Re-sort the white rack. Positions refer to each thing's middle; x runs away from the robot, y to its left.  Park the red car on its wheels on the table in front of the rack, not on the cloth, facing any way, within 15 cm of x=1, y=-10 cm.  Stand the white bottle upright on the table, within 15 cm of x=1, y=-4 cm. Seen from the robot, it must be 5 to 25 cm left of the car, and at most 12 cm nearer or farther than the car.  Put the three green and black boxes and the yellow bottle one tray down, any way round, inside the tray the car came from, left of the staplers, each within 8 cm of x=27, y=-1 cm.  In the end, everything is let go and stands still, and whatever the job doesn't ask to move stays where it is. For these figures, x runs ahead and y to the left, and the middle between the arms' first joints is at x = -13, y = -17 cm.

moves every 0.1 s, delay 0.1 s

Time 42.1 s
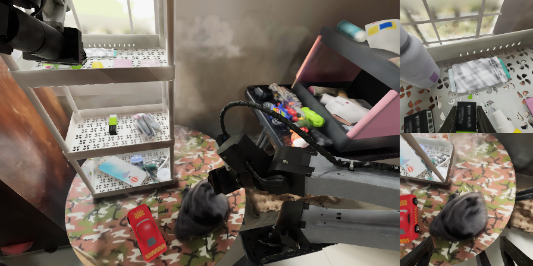C546 R526625330476583551590500543080 L431558365501561580600499500021

L498500498500499499492
L498500498500499499492
L498500498500500499492
L498500497500500499493
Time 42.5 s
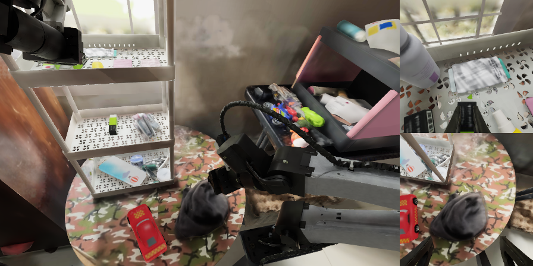C546 R526625330476583551590500543080 L431558365501561580600499500015

L498500498500499499495
L498500498501499499495
L499486498505499500506
L500472497510500501500
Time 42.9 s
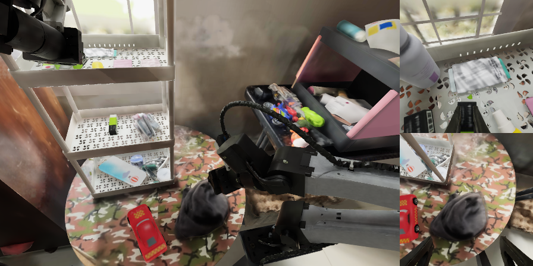C546 R526625330476583551590500543080 L431558365501561580600499500015

L500470498513500501500
L498469498517499501500
L498470498518499500500
L498477498517499501500
